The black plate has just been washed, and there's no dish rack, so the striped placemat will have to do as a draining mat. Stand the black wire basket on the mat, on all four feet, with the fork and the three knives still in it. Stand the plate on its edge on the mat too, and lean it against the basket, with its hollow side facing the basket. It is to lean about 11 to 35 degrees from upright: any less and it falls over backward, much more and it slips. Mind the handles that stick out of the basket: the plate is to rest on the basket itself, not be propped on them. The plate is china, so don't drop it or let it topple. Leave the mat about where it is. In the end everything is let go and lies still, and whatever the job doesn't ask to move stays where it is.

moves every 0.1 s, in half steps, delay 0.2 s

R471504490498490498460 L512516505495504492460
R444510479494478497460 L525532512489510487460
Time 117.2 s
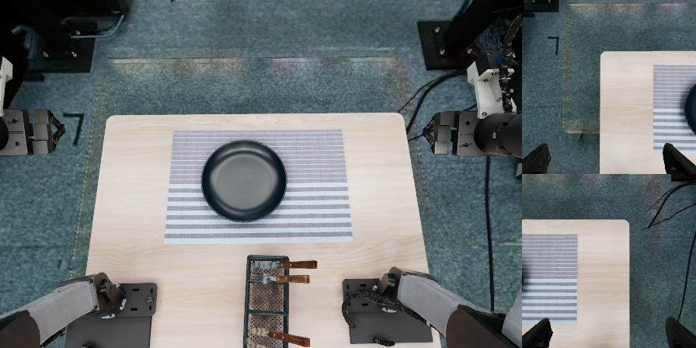C572 R583630311499589545600500502093 L406628311498588547600501502093

R423512471492470495463 L535544515484514481460
R420512459491468493482 L544554520482516475472
R424514452491470493491 L550554518482518474481
R432516452491474493500 L548548516486518475495
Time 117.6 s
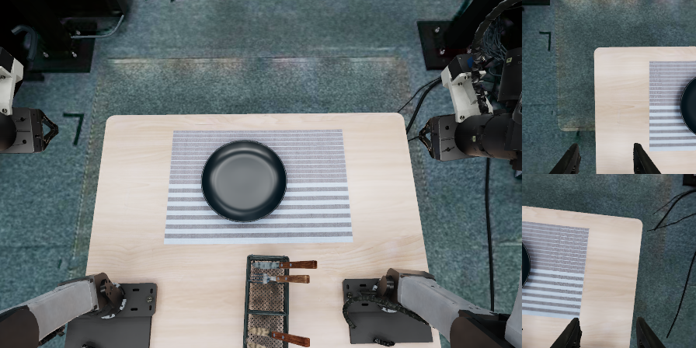C572 R574632309495590543599498516042 L408632313504590543600496499038

R435516449489474493500 L552546516486520475500
R433518450489472493500 L554548515486520473500
R442518453489474493500 L549544514486518475500
R441518449489474493500 L551548514484518473500
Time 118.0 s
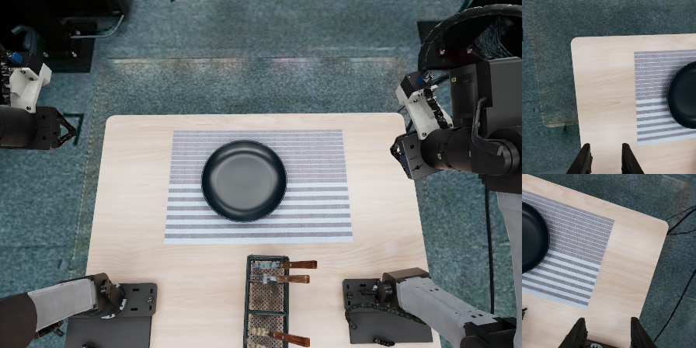C572 R561634304490592538594495535037 L414640315516593534599485493027

R443518447489472493500 L553548513483520471500
R447516448489474493500 L551544510486520473500
R449518446489474493500 L553546507484520473500
R447520444491472491500 L555546507483520471500
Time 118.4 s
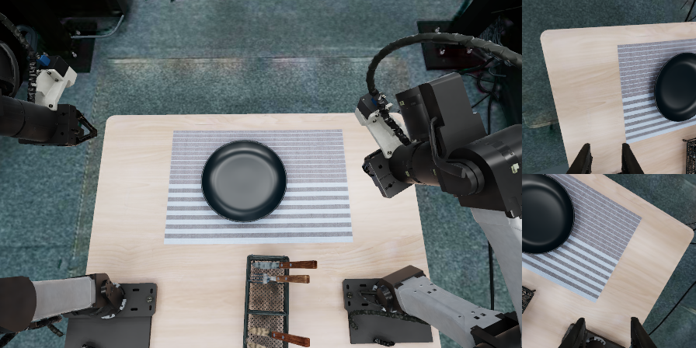C572 R549636297487594532585494552037 L420648318529593524596474488027

R453520448491474491500 L553542505486518473500
R453522446489474491500 L554546503484518473500
R453522446489474491500 L556546503483518471500
R453524446489474489500 L552542503485516471500
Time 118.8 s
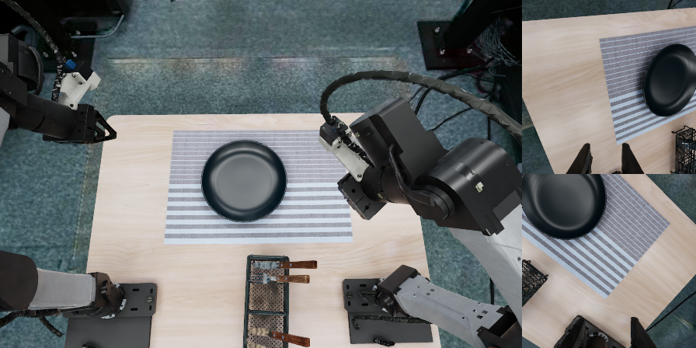C572 R539639290484595527574494567037 L426656320539591515591463484027

R453526444489474487500 L554546501483516471500
R455526440491474487500 L556544499483516471500
R459526441491476487500 L556540499485516471500
R461526439491474487500 L556544497483516469500
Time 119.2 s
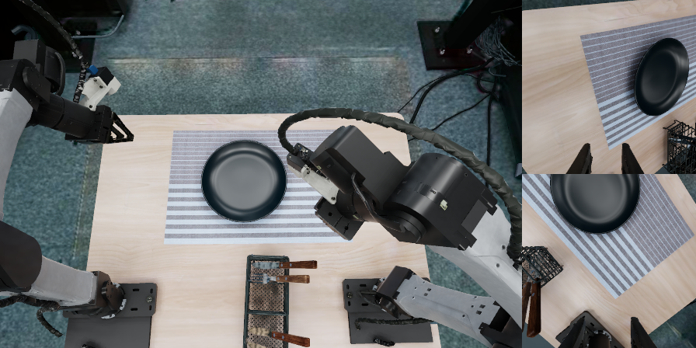C572 R529641282483596521561494579037 L432664322549587506586453481027

R460526437491474485500 L556544495483516469500
R462526437493474485500 L556544493483514469500
R462526433493474485500 L557544491483514469500
R464524433495474486500 L557542491485514469500
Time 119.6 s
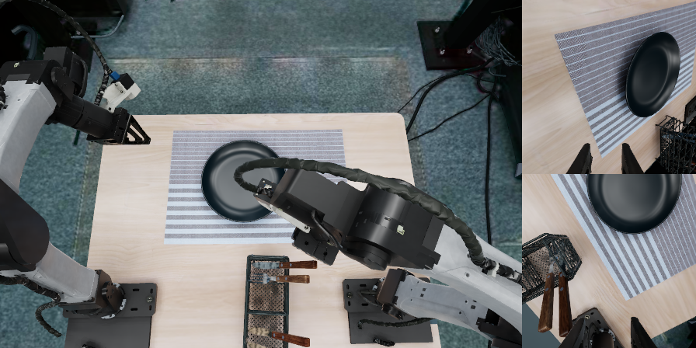C572 R520645272484598514545494589037 L439672323558581496579442479027

R464522431495474486500 L555542491485514469500
R466522429495474488500 L557542489483512469500
R465522427497474488500 L557542487483512469500
R466518429497476490500 L555540487483512469500
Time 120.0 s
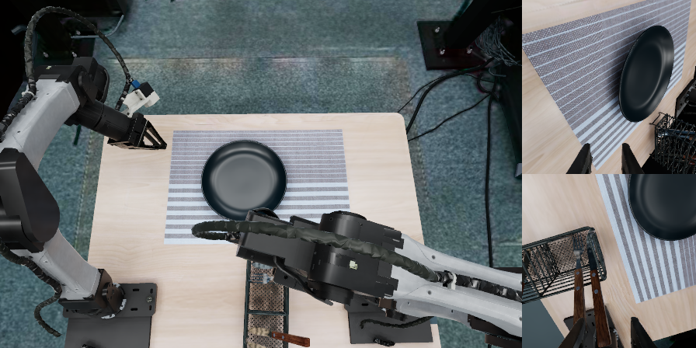C572 R514649261489599509530495595037 L445679323565575488572434479027

R475510446497484492500 L545528486486508473500
R480506458497488494500 L539522487488506477500
R485504463498490496500 L533514487490504479500
R487504461498490496500 L533512485490504479500
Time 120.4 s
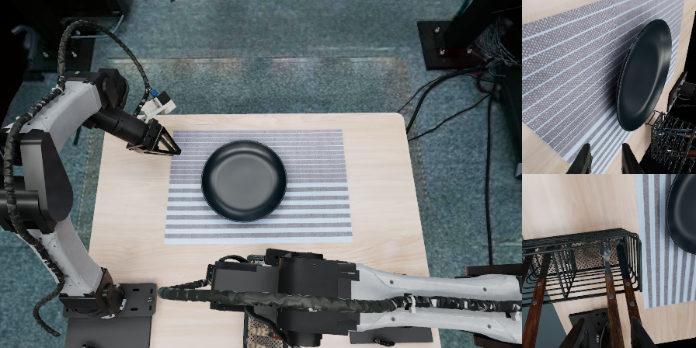C572 R508654250494600506514495599037 L452687323571567479564426479027

R489504465497490494500 L529514483488504481500
R491502471497492494500 L527512484486504483500
R494500476498494496500 L523508484489504485500
R496500478498496496500 L521506486489502485500
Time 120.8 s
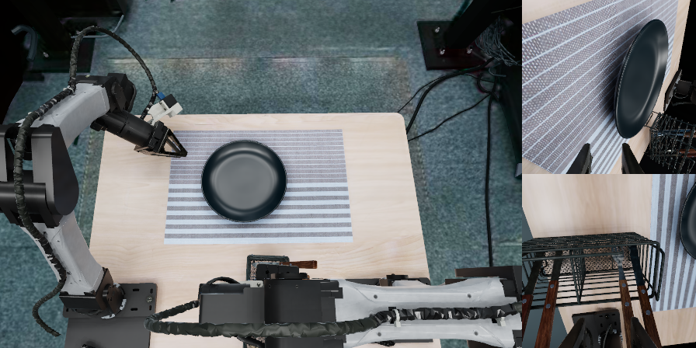C572 R505655244495600506507495600037 L456690323574563477559422479027

R496500478498496496500 L521502486491502487500
R496500478498496496500 L521504488489502487500
R496500478498496496500 L521504486489502487500
R499498484 L517502486489502487500
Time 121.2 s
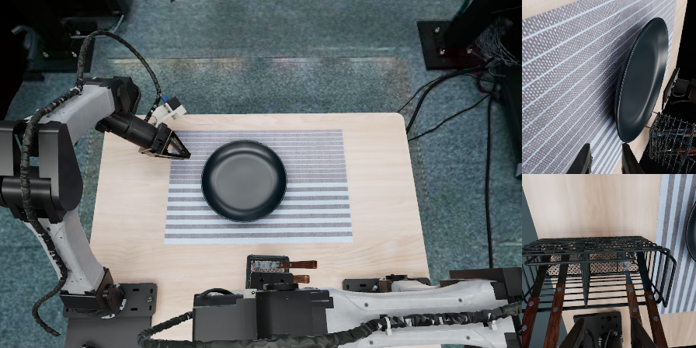C572 R504656242496600506504495600037 L457692323576561475557420479027

R499496488 L513496489491500489500
R501494492 L511492489491500489500
R501494492 L511492489491500491500
R503496492 L509492489491500491500
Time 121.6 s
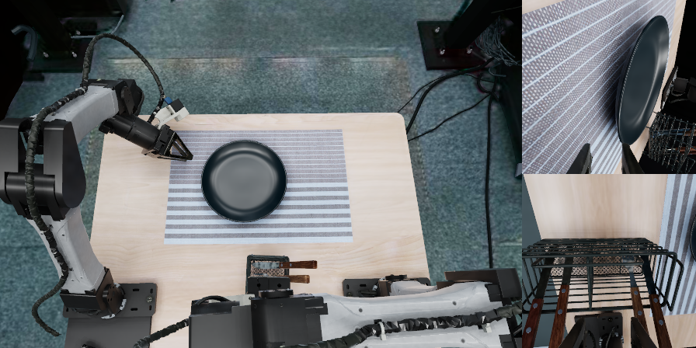C572 R503657240496600506502494600037 L458694322576559474555419479027

R503496492 L509492489491500491500
R503496492 L509492489491500491500
R503496492 L509494489491500491500
R503496494 L509492489491500491500
R503496492 L509492489491500491500
R505496493 L509492489489500491500
R505498493 L509492489489500491500
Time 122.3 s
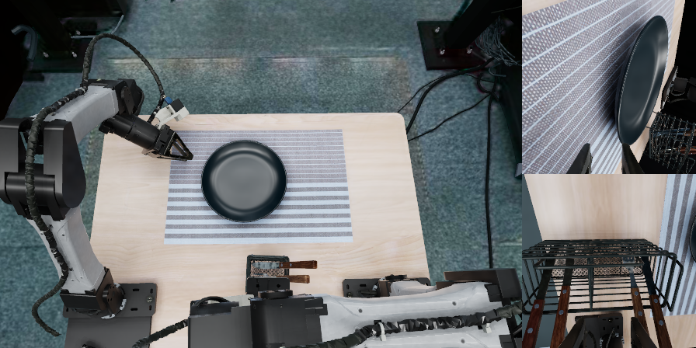C572 R502657240496600506503495600037 L458694322576559474555419479027

R506496495 L509492489489500491500
R506496495 L509492489489498491500
R505496493 L509490489491498491500
R508498495 L507492489491498493500
R508498495 L507492489492500495500
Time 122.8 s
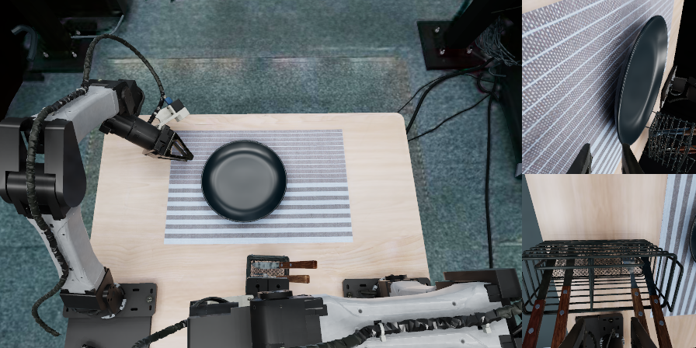C572 R502656240495600506503495600037 L459694322577558474554419479027

R508498495 L507492489492500495500
R508498495 L505494490492500495500
R508498495 L505494490492500495500
R508498495 L505494490492500495500
R506498495 L505494490492500495500
R506498495 L505492490492500495500
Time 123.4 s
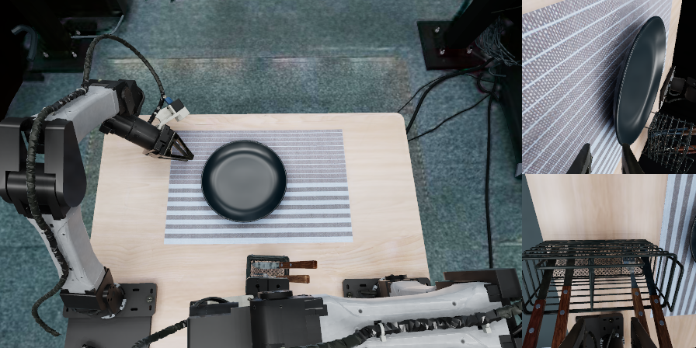C572 R502656240496600505503495600037 L459694322577557474554418479027

R504500498 L505494492494500497500
L505494493494500497500
L505494493494500497500
L503494494494500497500
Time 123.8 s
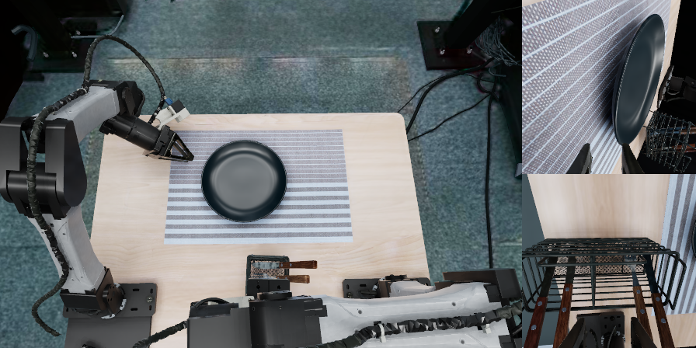C572 R503656239496600505503495600037 L459694321578556473553417480027

R503528490493500495500 L523502488
R504556478487500493500 L541512482
R506568475487500491500 L546516480
R502576478490500495500 L544518480
R492572483492500501500 L535514491498494498500
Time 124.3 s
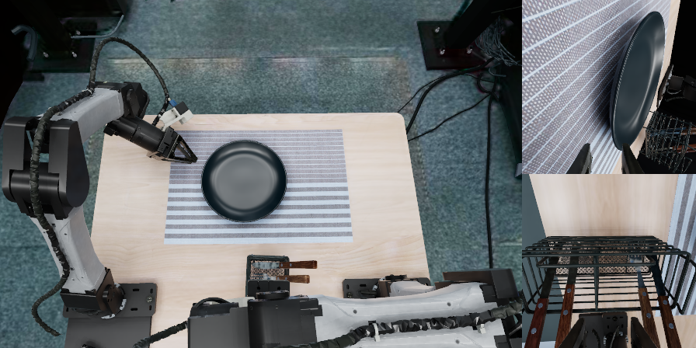C572 R504660238500600502503498600037 L462695320578556471552417480027

R491568487492502503500 L530510495500494498500
R487558491494502505500 L526506498500494498500
R487548493497500506500 L524500500502494498500
R490544495 L522498498502494498500
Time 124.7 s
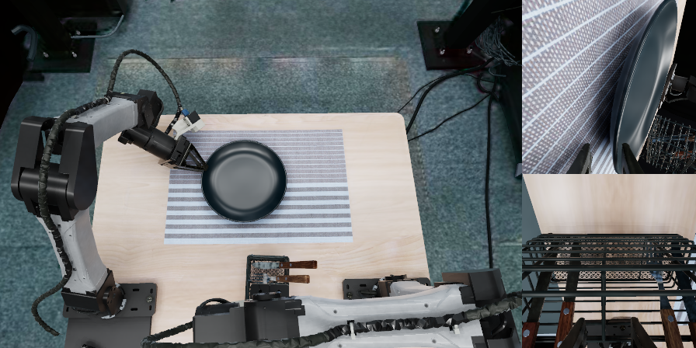C572 R505671236503600498503502600037 L467699317577556470553417482027

R494538497 L518498498
R494528497 L512498499
R496524498 L506498499
R498524498
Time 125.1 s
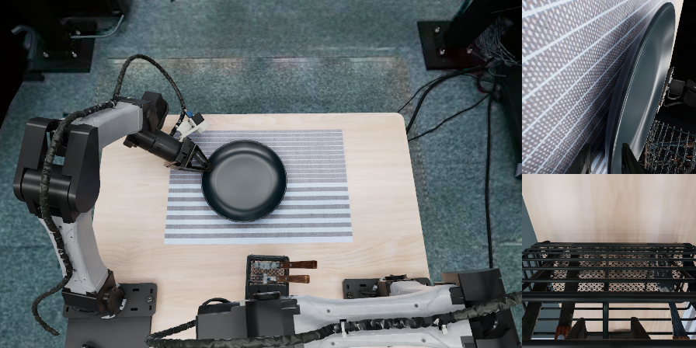C572 R504676235502600497503503600037 L471700317579554471551416483027

R502528498
R502530498
R502530498
R502522498
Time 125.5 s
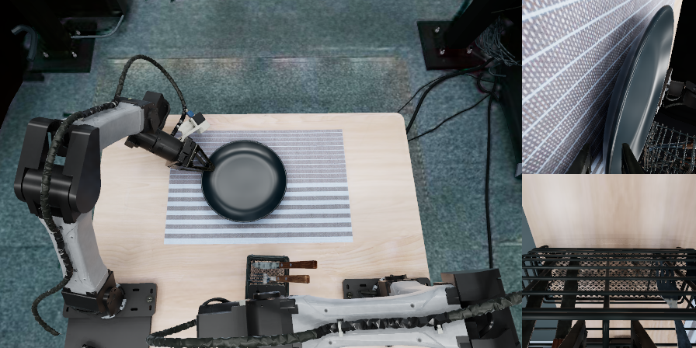C572 R504679235501600497503503600037 L471700317579554472551416483027

R502516498
R502512498
R504512500
R504512500
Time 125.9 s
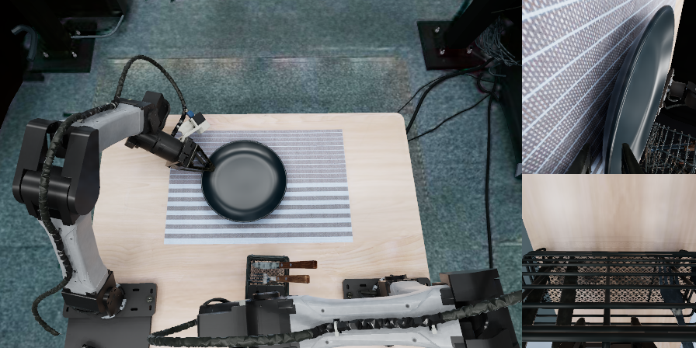C572 R503680235500600497503503600037 L471700317579555472552416482027

R504508500
R502506500
R504506500
R504506500
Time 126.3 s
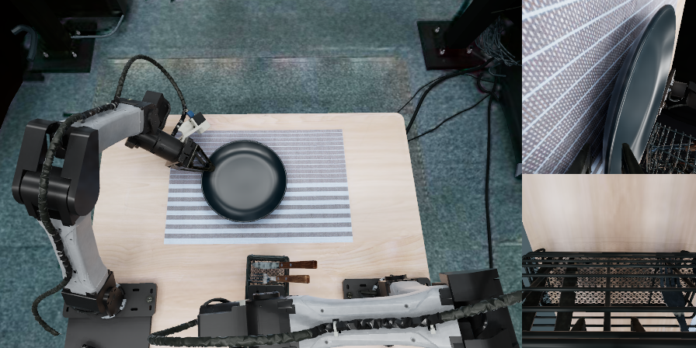C572 R504681235500600497503503600037 L471700317579555472552417482027

R504506500
R504506500
R504506500
R502506500
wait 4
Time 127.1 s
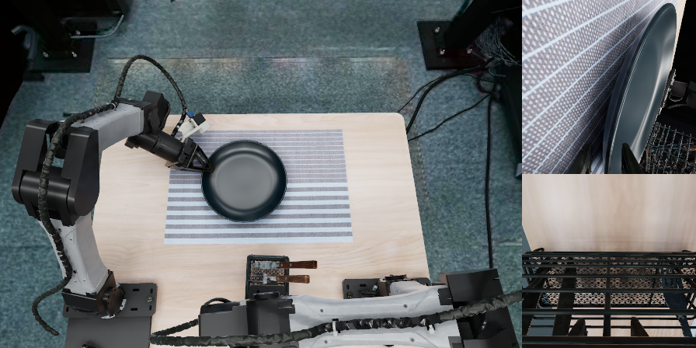C572 R504682235501600497503503600037 L471700316578556472553417482027

hold
R502500500500500498462 L502500500500500498474
R502500500500500500462 L502498500500500498474
R502500500500500500484 L502500500500500498491
hold
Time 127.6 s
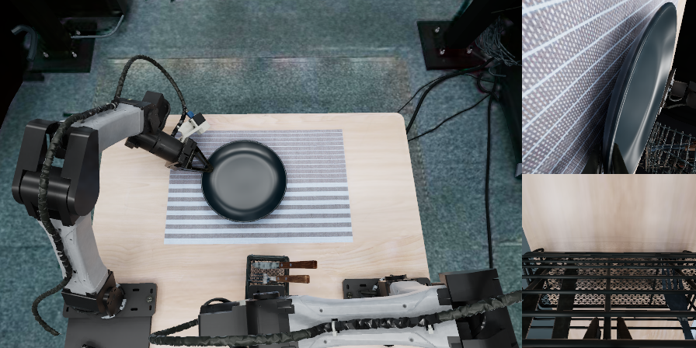C572 R504682235501600497503503600009 L471700316578556472553417483007

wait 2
R502484502500504500498 L498484498500502504497
R503468506500508500498 L496470496503502510497
R506454518500522500498 L483444489506506520497
R509440529500536500498 L474424482508510525497
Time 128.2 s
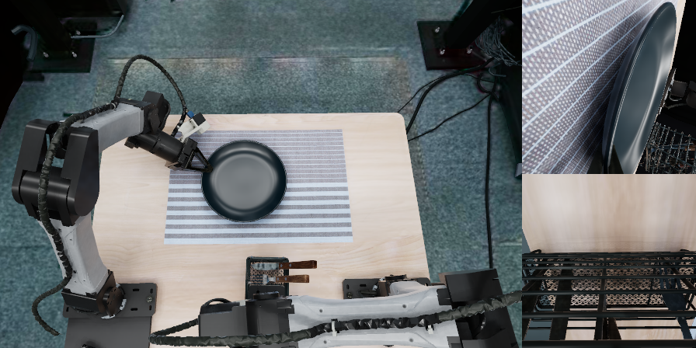C572 R504682235501600497503503600002 L471700316578556472553417482004

R507436539500546504498 L466412477510512525497
R507436552501554506498 L466404473510516523497
R507440558503556506498 L465402469510518521497
R503444562503558508498 L463400465512520521497
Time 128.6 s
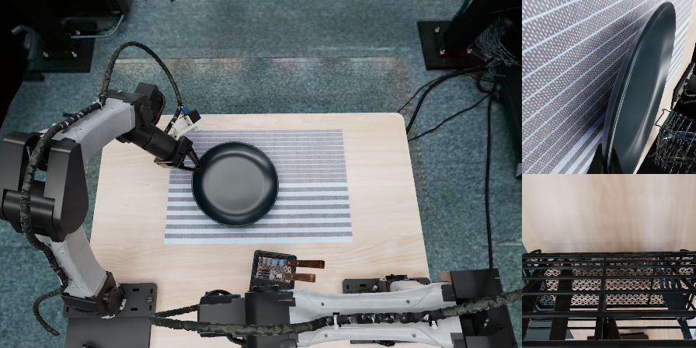C572 R506679238504600497518503598002 L465692314566570472565428475004

R500450566503556508498 L460400461514524523497
R498454572503556508498 L460402459514526527497
R497454575503552510498 L462406461517526529497
R492458573503548510498 L462412461519526530497
